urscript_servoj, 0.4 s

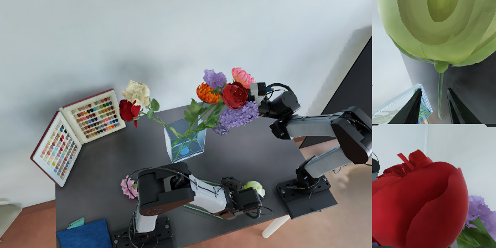R joints 22 77 26 73 -48 11, 262 -65 305, 29 93 24, 94 -32 10, 1. L joints -96 102 46 -12 -43 32, 79 -38 43, 65 -35 -67, -59 33 -74, 48. Camera -248 223 1001, 55 -16 -82, -28 -96 0
servoj([0.3907, 1.3466, 0.4557, 1.2712, -0.8432, 0.1854]) # right
rq_move(254) # right
servoj([-1.6721, 1.7743, 0.8042, -0.2023, -0.7507, 0.5603]) # left
rq_move(122) # left

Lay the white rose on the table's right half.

rq_move(255) # right
servoj([-1.7301, 1.6640, 0.8908, -0.4649, -0.7777, 0.4683]) # left
rq_move(120) # left
